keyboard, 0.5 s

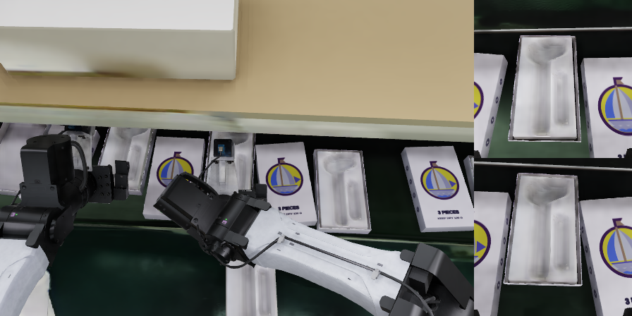R -21 701 320, 5 70 71, 100 -3 -4, 94. L -257 677 358, 6 68 73, 100 -1 -7, 93. Camera 857, -1 88 48, 100 1 0

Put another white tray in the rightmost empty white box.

L> a2
